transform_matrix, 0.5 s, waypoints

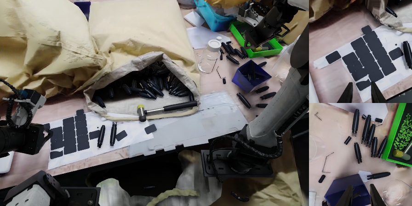R 371 -447 130, 37 -10 -93, 27 -94 21, 27. L 171 278 97, 47 -19 -86, -38 -92 0, 28. Camera -83 16 553, 53 -12 -84, -20 -98 1
right matrix: 0.889 0.275 0.366 0.371 0.331 -0.939 -0.099 -0.447 0.316 0.209 -0.926 0.130; gripper: 0.027
left matrix: 0.798 -0.382 0.465 0.171 -0.333 -0.924 -0.188 0.278 0.502 -0.004 -0.865 0.097; gripper: 0.028

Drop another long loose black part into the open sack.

right matrix: 0.910 0.146 0.388 0.409 0.220 -0.963 -0.153 -0.496 0.352 0.225 -0.909 0.105; gripper: 0.026
left matrix: 0.799 -0.382 0.464 0.171 -0.333 -0.924 -0.188 0.278 0.501 -0.004 -0.866 0.097; gripper: 0.029
